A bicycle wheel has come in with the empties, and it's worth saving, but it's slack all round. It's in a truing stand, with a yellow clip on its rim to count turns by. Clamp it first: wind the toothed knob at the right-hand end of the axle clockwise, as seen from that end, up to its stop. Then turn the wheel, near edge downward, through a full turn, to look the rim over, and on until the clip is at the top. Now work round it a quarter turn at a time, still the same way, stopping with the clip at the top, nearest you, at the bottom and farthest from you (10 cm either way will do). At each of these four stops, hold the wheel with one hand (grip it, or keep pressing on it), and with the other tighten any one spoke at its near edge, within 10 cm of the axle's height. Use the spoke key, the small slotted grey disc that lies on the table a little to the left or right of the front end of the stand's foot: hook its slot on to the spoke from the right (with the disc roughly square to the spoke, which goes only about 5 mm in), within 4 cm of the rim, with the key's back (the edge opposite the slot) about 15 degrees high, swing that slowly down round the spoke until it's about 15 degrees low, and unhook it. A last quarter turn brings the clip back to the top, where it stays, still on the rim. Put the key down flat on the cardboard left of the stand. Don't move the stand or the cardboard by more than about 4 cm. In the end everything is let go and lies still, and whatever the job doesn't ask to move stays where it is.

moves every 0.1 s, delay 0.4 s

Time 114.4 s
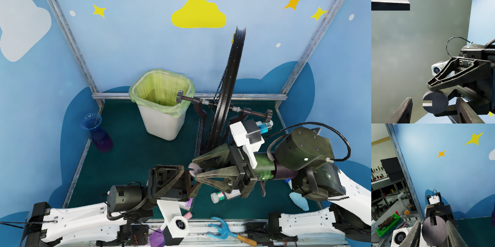C553 R509587283401492489488521597032 L509586283557418504582557508054

R505501501 L490517499
R509501501 L481522499
R521507502504501498500 L477515507492500497500
R532513503508502497500 L479504516485501496500
R534525504517503493500 L490488526477502495500
R529534504524504490500 L502481534471502497500
R520540507528505487500 L510475538467501498505
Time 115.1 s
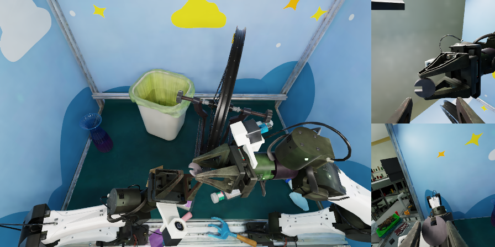C553 R510586284401492490489521597032 L508593283560420506579560507054

R514545511530506484500 L512471540466501498505
R513544514531506484500 L514476540465501499500
R514541515532506484500 L516481540465500499500
R515537515533505484500 L517484537465501499500
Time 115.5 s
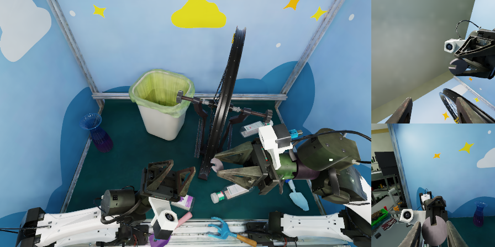C553 R521588287400494496496503600032 L504590289556420521583556495055

R515534515533505484500 L516485534465501499500
R514533517532505484500 L513485531466500498505
R514533518532505483500 L512487529466500497505
R514533519531505483500 L514492527466499497505
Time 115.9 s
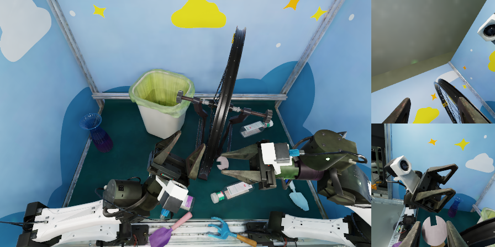C553 R526596292400505506504472596032 L509581301553429545584548477058

R514532520531505482500 L515495525466498497500
R514531522531505482500 L515498521467498497500
R513530524531505482500 L514499518467497496500
R512529525530505481500 L513503516468496496500
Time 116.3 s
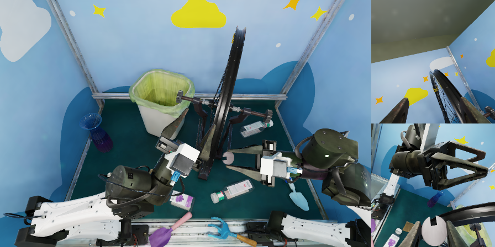C553 R531601299402512516506440580032 L513574310550445566586534463063

R511528526530505481500 L514505514468494495500
R509525525527504482500 L513512511471494496500
R507523525525504483500 L512516509473493496500
R504518519519502487500 L508519506479494498500
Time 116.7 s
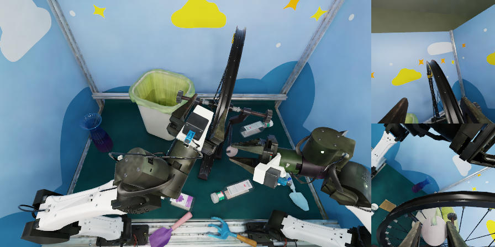C553 R535606307406517529502417556032 L518570317546465582589514456065

R502514514514501490500 L504517504485495499500
R500510508508500494500 L500515502491497501500
R499508505504500496500 L498509500495499501500
R499508503 L498503499
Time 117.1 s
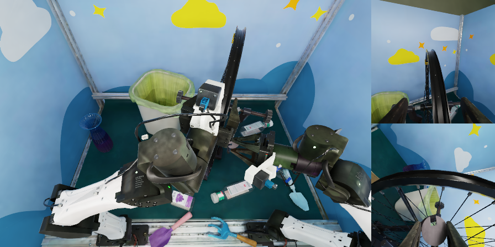C553 R539610315411521540491405530032 L523569320538486591592494460065

R499508502 L498499499
R499507502 L498498499
R499507502 L499497499
R499507501 L499497499
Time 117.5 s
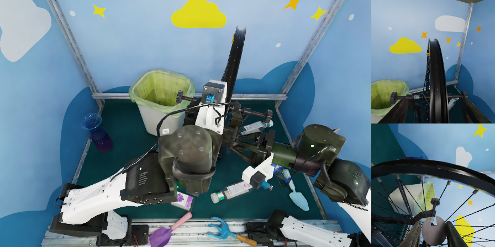C553 R539611317412522543486403520032 L524574321535495594593490465065

R499505501 L500498499
R499503500
L502500499
L502501499
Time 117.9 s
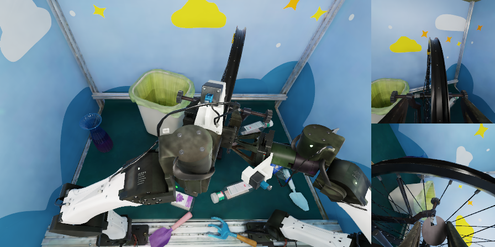C553 R539612317413522543485403520032 L523574321535496594593489465065

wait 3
L504503503
L506506506
L511511511
L515514516499500501500
L513512517
L512509514
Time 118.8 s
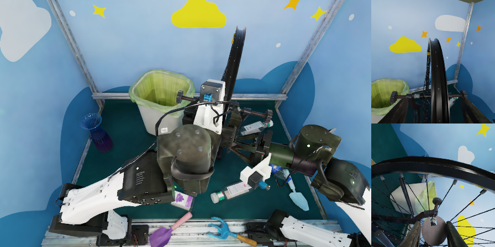C553 R539613318413523543484403521032 L523574321535496593593489464065

L507505508499501497475
L503501505499501497475
L501499504500500497486
L500499504
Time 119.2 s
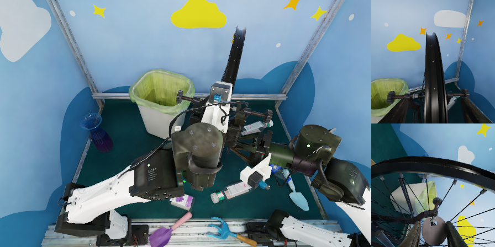C553 R539613318413523543484403521032 L527578325535498594593492465065

L499498504
L499499504
L500499503500500498486
L500500502500500498486
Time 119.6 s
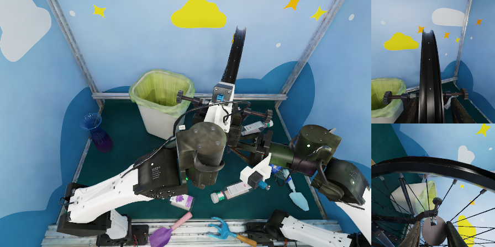C553 R539613318413523543484403521032 L529579326537498593593492463040

L500500500500500499493
hold
hold
hold
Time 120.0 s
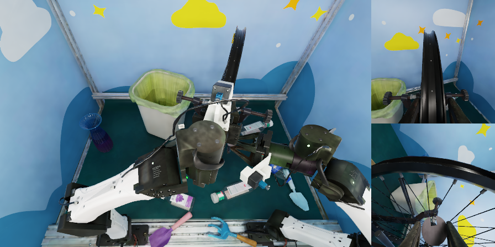C553 R539613318413523543484403521032 L528579327536497593593491464031

L498500497500500498500
L496499495501499497500
L491505486503499495500
L485511479504498494500
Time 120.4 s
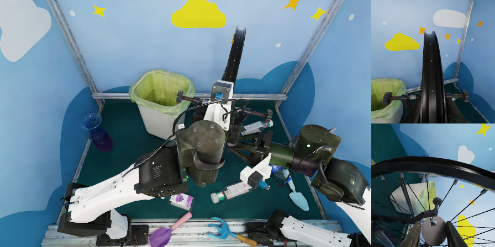C553 R539613318413523543484403521032 L528579327536497593593490464029

L482525470504499494500
L480532467505499495500
L481540468505499495500
L482543471504499495500
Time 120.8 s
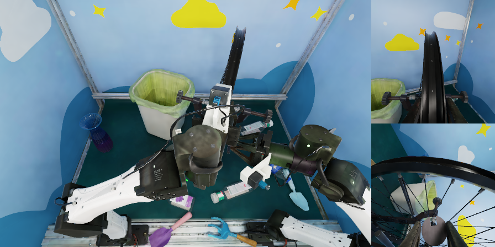C553 R539613318413523543484403521032 L528581325536494593593489464029

L484545476504500495500
L486547480504501495500
L489549484504501496500
L491550488503502496500
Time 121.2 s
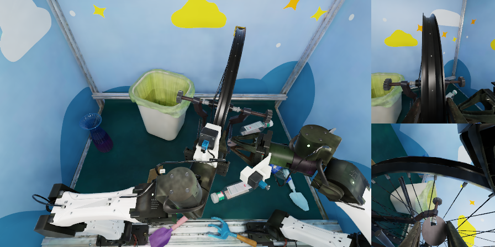C553 R539613318413523543484403521032 L525596314539490592591492460029

L494550493503502497500
L496551496503503497500
L500550500503504497500
L504551503504505498500
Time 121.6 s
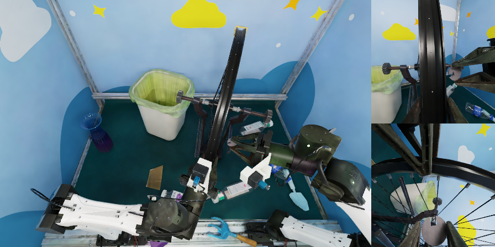C553 R539613318413523543484403521032 L523617307541486590591496458030

L510553508505505500500
L513554511505506502500
L514551514505505505500
L513548516504504507500
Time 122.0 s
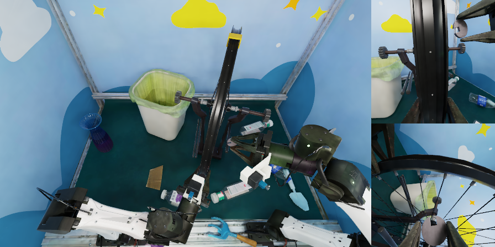C553 R539613318413523543484403521032 L521637307542485590590498457030

L510537513503502508500
L506530511501500509500
L503518504501500507532
L501513501500500506532
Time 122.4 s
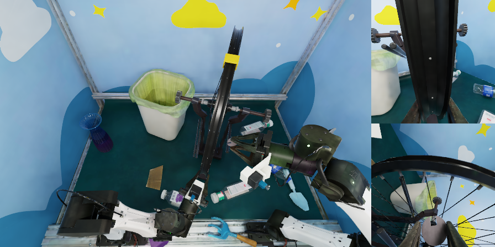C553 R539613318413523543484403521032 L524656312545483588589504456030

L498505495500499505518
L495496490500498503500
L488483477500496502500
L482470466499495502500
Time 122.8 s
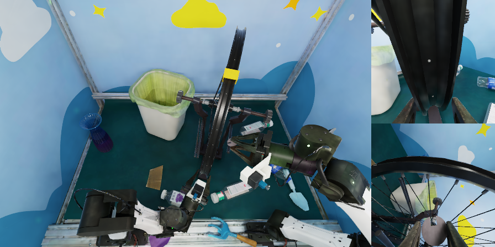C553 R539613318413523543484403521032 L525665316546485588589510455052

L480452460499495502500
L481441461498494502500
L490430472498494504500
L497426481498495505500
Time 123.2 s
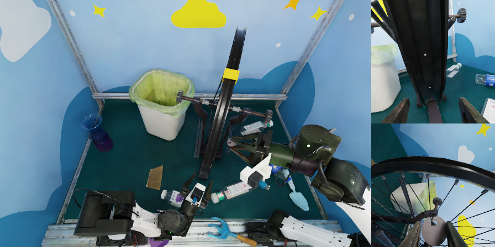C553 R539613318413523543484403521032 L524663311547485587589509454061

L501423494498495507500
L505425499498496509500
L510430505498497511500
L513437510498498512500
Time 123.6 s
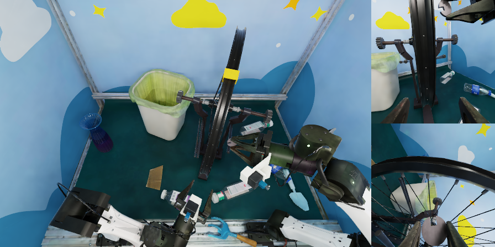C553 R539613318413523543484403521032 L520642297546484587588500453061

L513443517498498511506
L511447523497498510506
L514448528497499509505
L520449531496501509500
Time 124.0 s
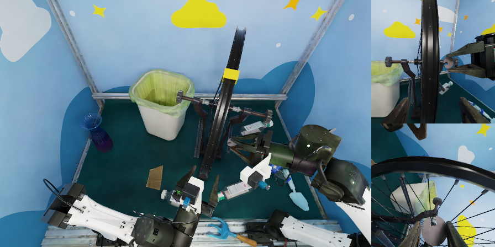C553 R539613318413523543484403521032 L520614298542486590590490457061

L524463536497501510500
L525477540497502511500
L524496537497503512500
L524504532496505512500
